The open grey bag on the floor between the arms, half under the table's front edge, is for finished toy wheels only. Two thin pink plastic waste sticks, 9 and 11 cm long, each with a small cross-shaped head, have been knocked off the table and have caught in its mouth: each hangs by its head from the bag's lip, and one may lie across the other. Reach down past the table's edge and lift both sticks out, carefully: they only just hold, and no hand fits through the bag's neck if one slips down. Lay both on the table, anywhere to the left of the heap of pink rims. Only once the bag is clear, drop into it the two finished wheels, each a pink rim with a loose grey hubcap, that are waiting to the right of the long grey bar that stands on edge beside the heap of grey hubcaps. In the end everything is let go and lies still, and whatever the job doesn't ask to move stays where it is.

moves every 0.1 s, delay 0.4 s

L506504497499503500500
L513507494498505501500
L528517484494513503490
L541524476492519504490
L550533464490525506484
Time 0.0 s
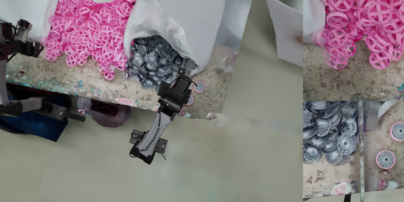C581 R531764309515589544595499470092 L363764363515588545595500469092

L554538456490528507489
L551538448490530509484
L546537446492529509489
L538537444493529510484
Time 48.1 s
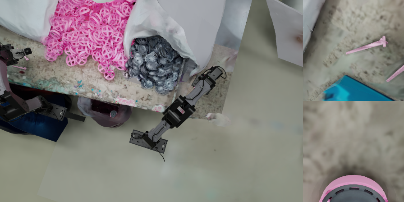C581 R578834328511598516583500444071 L317802366481588544519547414028

R500492500
R500493501
R500493501
R500494501
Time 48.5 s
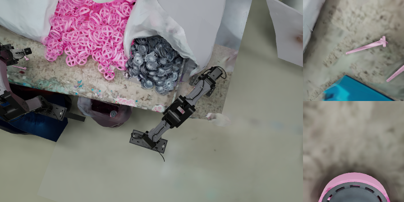C581 R578834328510598516583500445091 L317802366481588544519547414028

R500495500
R500496500
R500497501
R501497501
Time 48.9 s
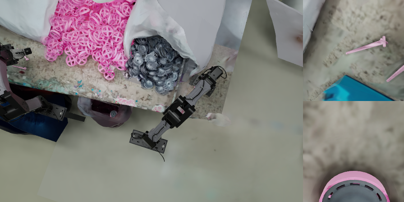C581 R578834328510598516583501444092 L317802366481588544519547414028

R501497501
R501497501
R501497501
R501497501
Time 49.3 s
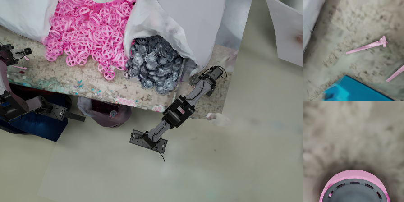C581 R577833328509598515583501444092 L317802366481588544519547414028

R501497501
R501497501
R501498501
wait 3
R500502500
R500504500
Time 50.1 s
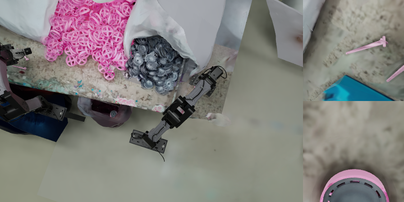C581 R578833328510598516583501444092 L317802366481588544519547414028

R501509500
R500513500
R500518499
R500523499
R499525498
R498525498
R498523497
R497523497
R496523496498500502500
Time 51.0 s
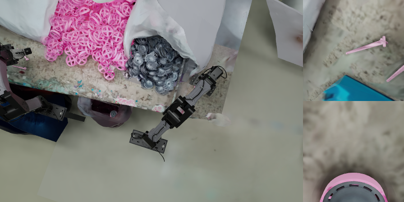C581 R578833328511598517583500444092 L317802366481588544519547414029

R496522496497500502500
R496522496497500502465
R496521496497500502465
R497520496498500502481
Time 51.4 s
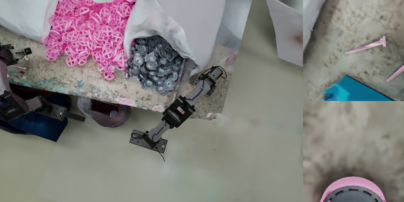C581 R579834329512598518583500444092 L317802366481588544519547414029

R497518495497500502500
R497516496497500502500
R496516496497499502500
R496516496497500502500
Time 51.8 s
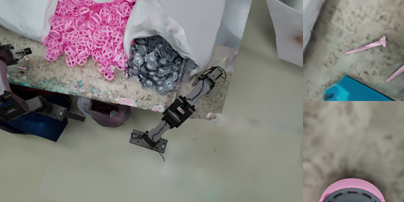C581 R578835329512598518583500444057 L317802366481588544519547414029

R497516495497500502500
R497516495497500502500
R497516495497500502500
R496516496497499502500
R496516496497499502500
R496516496497499502500
R496516496497500502500
R496509496497500502500
R497501495497500502500
R497498495497500502517
R497495495497500502517
R496495497498499502528
R496494497498499502519
R496494497498499502510
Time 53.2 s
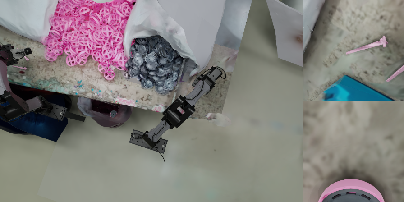C581 R579835329512598518583500444061 L317802366481588544519547414029

R497494497498499502500
R498494498
R497494498
R498494498
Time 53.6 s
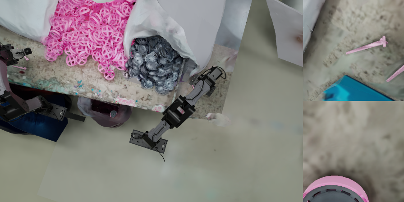C581 R579835329512598518583500444092 L317802366481588544519547414029

R499495499
R500497500
hold
hold
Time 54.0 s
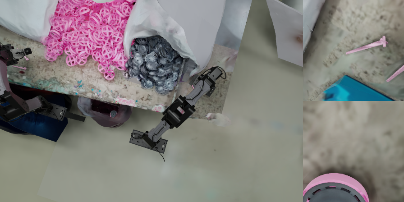C581 R578834328511598517583500444091 L317802366481588544519547414029

hold
hold
hold
R498500503500502500500
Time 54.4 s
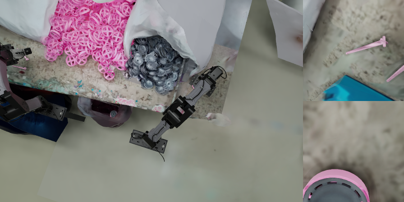C581 R578833328511598516583500444092 L317802366481588544519547414029

R496500505500504500500
R496500504500505500500
R494500505500507500500
R492500506500508500500
R491500506500509500500
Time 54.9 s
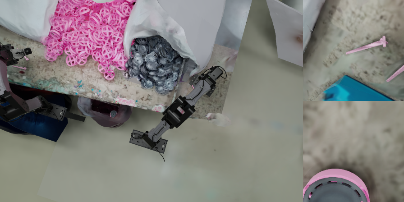C581 R578833328511598516583500444092 L317802366481588544519547414029

R494503504499508500500
R496506502499506499500
R498507500499505499500
R499510499499504499500
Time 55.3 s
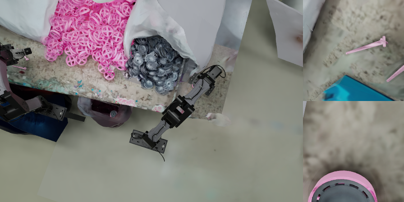C581 R576833330510598516581501441092 L317802366481588544519547414029

R498513498499503500500
R498515498499503500500
R498518498499503499500
R498520499499503499500
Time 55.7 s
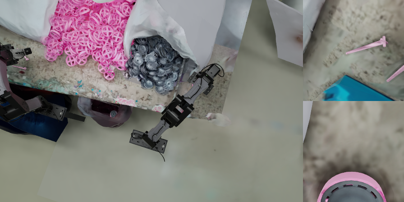C581 R575833331511598516578501438092 L317802366481588544519547414029

R498521499
R499520500
R499521500
R499520500
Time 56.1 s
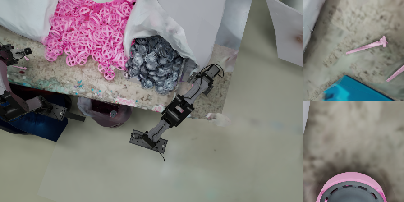C581 R575835330511598515578501437092 L317802366481588544519547414029

R498517499
R498515499
R498513499
R498513499
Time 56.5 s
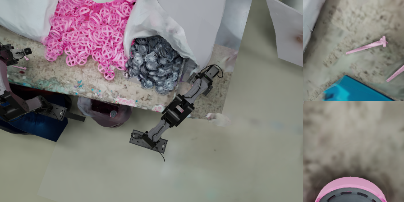C581 R575837330511598516578501437092 L317802366481588544519547414029

R497513499
R500500500500500500500
R500500500
hold
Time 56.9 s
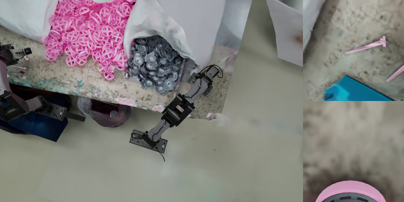C581 R575837330512598516578501437092 L317802366481588544519547414029

hold
R500500500500500500462
R500500500500500500462
R500500500500500500479
R500500500500500500491
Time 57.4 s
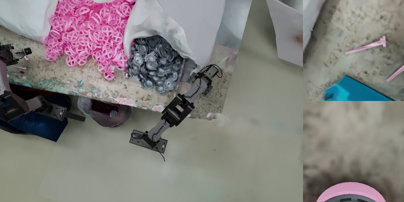C581 R575838331513598515577500436092 L317802366481588544519547414029

R500500500500500500491
R500500500500500500491
hold
hold
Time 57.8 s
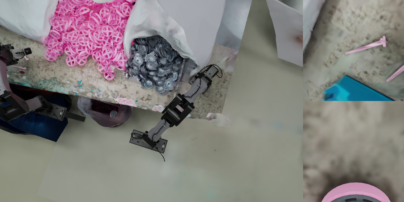C581 R575838331513598515577500436063 L317802366481588544519547414029

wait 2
R499496500
R498493499
R493479496
R488466493
R476448487500499500490
R465432481501498499490
R451431472502495499490
R439442462500492500490
R430463451498488502490
R426477447497485502490
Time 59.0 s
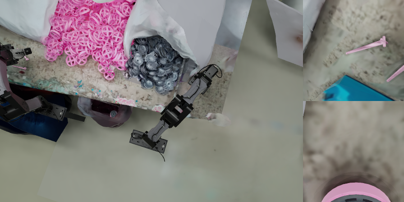C581 R573832329512598515578500437063 L317802366481588544519547414029

R426485452498480502490
R428486461499478501490
R428490481500473501490
R426494495500471501490
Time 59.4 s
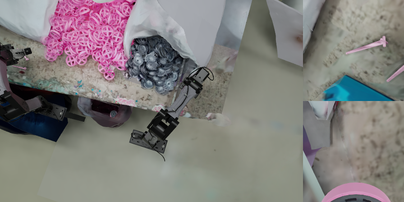C581 R553816316512598517583499445063 L317802366481588544519547414029

R422499508500468502490
R421501514500467502490
R420502511500467502490
R419502507501468501490
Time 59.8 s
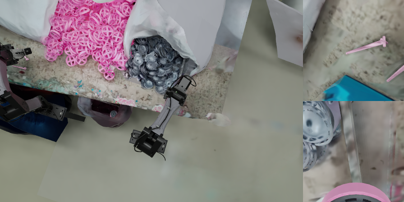C581 R530813309508598518595498468063 L317802366481588544519547414029

R419503499501469501490
R419504493500470501490
R422504487501471502490
R423505482501472502490
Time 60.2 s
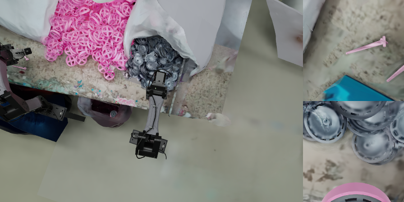C581 R507814314501598518600499502063 L317802366481588544519547414029

R426506474501472502490
R427506467501472501490
R431507460502472501490
R435508456502473501490
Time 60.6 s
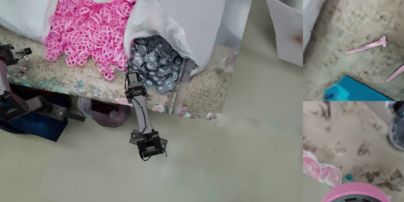C581 R476816310493599516589499545063 L317802366481588544519547414029

R442518460505475499490
R447527466508477496490
R453543479514480493490
R455553492519483492490
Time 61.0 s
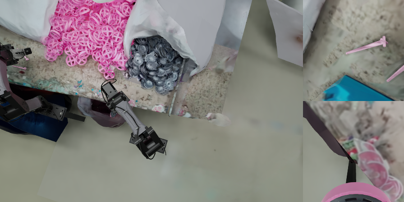C581 R455818298488599512570500571063 L317802366481588544519547414029

R460562506521488494490
R461564515521491497490
R464566523517496501490
R466567526514498504490
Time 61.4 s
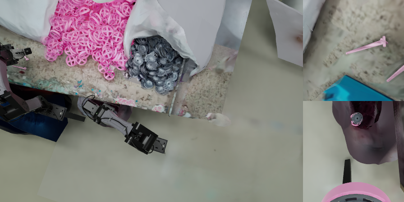C581 R438829284492599512544493589063 L317802366481588544519547414029

R467565528511499506490
R466561530509499507490
R461547536508499508490
R457535542508500509490
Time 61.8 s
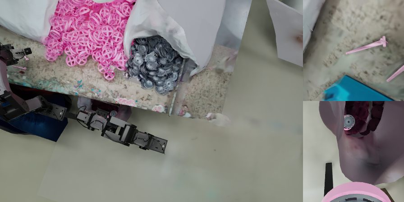C581 R429857284501597524532477592063 L317802366481588544519547414029

R459520549507500509490
R465513550506500507490
R473509545505500504490
R478508540503499502490
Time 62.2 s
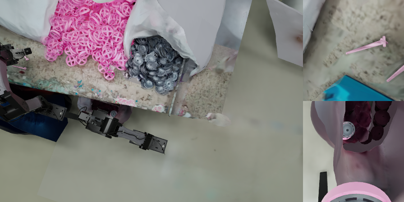C581 R422879289500596527531475592063 L317802366481588544519547414029

R485506529
R492504521
R498501511500499499524
R500500506500499499524
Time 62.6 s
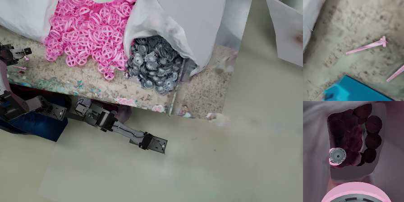C581 R412884303494595531534473590063 L317802366481588544519547414029

R502500504500499499516
R502500504
R502500503
R502500503
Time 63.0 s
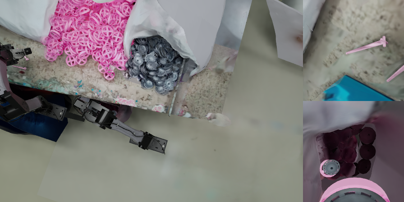C581 R409885307493594532533472590078 L317802366481588544519547414029

R502500503
R501500503
R501500502
hold
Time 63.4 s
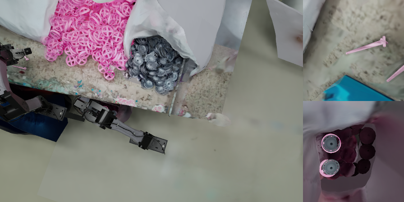C581 R410885307493594532532472590086 L317802366481588544519547414029

hold
hold
hold
hold
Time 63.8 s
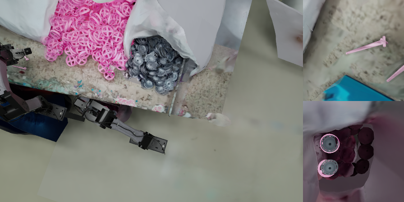C581 R410885308493594532532472590086 L317802366481588544519547414029

R502498496
R504496492
R510492480
R517486468499500499500
R519472460
R510455460503501505500
R505438467504502507500
